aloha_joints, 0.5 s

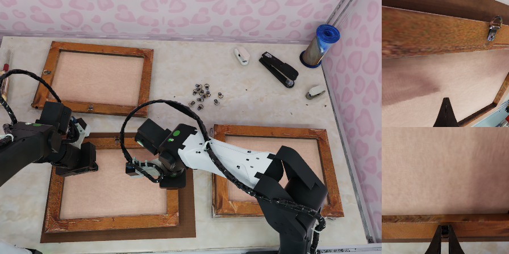R joints 50 114 79 -52 -1 -40, 235 -13 38, 1 5 -100, 100 0 1, 10. L joints -9 95 49 -39 25 -14, 265 191 38, 1 -43 -90, 8 -90 43, 0. Camera -8 11 863, 43 -10 -90, -4 -100 9
[-0.150, 1.654, 0.862, -0.685, 0.437, -0.251, 0.00, 0.880, 1.988, 1.374, -0.908, -0.014, -0.695, 0.11]

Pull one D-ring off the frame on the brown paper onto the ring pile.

[-0.153, 1.673, 0.824, -0.707, 0.365, -0.258, 0.00, 0.881, 1.964, 1.487, -1.035, 0.002, -0.696, 0.00]
